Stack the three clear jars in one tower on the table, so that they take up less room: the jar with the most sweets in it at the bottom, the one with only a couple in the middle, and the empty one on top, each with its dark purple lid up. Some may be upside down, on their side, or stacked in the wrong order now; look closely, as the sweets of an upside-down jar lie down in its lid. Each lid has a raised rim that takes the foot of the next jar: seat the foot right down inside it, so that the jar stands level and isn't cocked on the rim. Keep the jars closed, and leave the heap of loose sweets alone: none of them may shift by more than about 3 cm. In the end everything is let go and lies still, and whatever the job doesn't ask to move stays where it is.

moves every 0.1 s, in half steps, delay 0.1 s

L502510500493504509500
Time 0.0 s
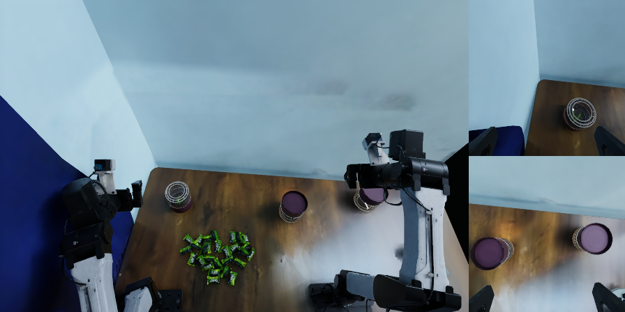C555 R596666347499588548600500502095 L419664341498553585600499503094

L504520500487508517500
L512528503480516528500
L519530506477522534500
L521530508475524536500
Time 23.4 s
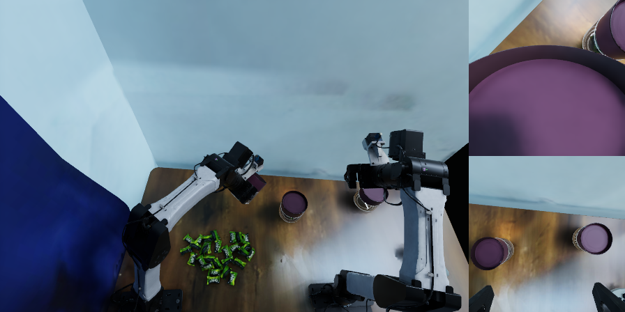C555 R596666347499588548600500502095 L511703355537591521562494421080

L575458512520506470490
L577458509521506468490
L583456507523508466490
L595452504525508464490
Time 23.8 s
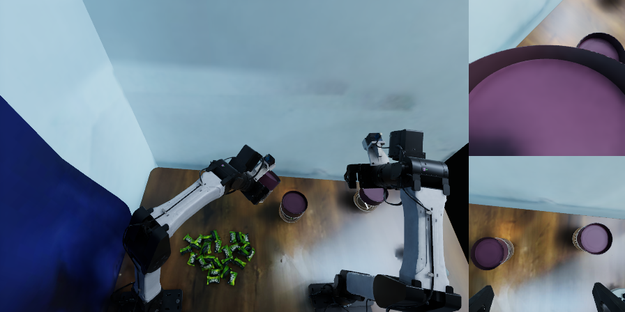C555 R596666347499588548600500502095 L522699354548584527558493419080

L606446499529512459490
L608446501532512455490
L597454504528510457490
L597454504532510453490
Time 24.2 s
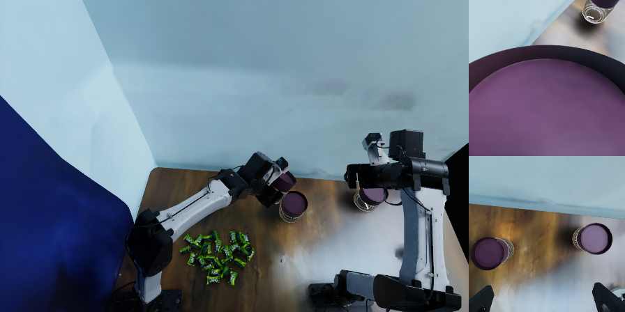C555 R596666347499588548600500502095 L536696352560573532552494415080

L601450505536512449490
L597460504536514449490
L591462502538516447490
L577470505536514447490
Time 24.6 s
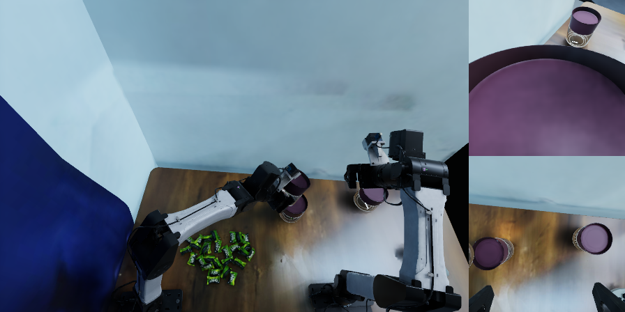C555 R596666347499588548600500502095 L546695350571561535547496412080

L565484506536514449490
L547502506529512461490
L533508507522510470490
L523506506516508479490
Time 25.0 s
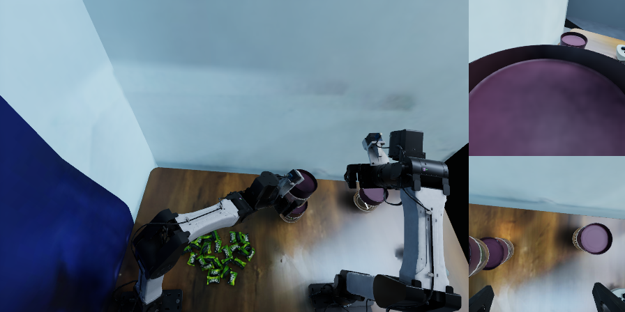C555 R596666347499588548600500502095 L554697349583541537542498409080

L518500504514506481490
L514504505513506485490
L512512505509504489490
L510518505507504493490
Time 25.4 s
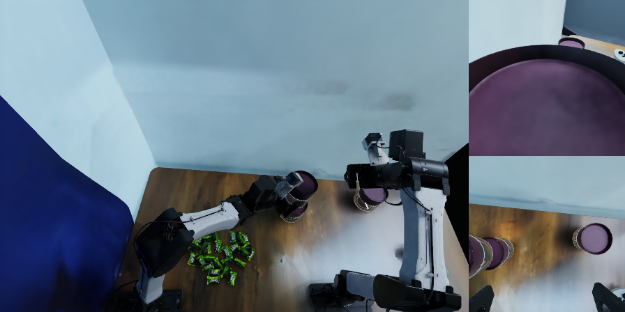C555 R596666347499588548600500502095 L555698349586536537541499409080

L510520503507504493490
L508522503506504496490
L508524503506504496490
L508518503506504496490
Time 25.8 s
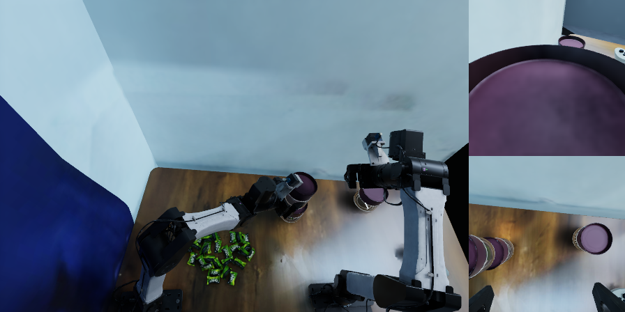C555 R596666347499588548600500502095 L555700349586536537540499409080

L508514503507504493490
L510510503507504493490
L510506503507504493490
L510506503507504493490
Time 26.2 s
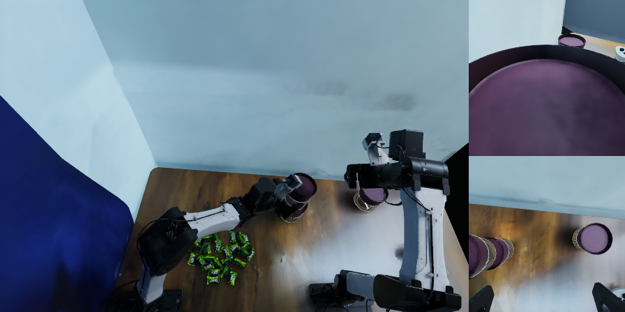C555 R596666347499588548600500502095 L555701349586536537540499409080

L508506503508504495490
L508506501506504496490
L506500501506502496490
L504492502504502496490
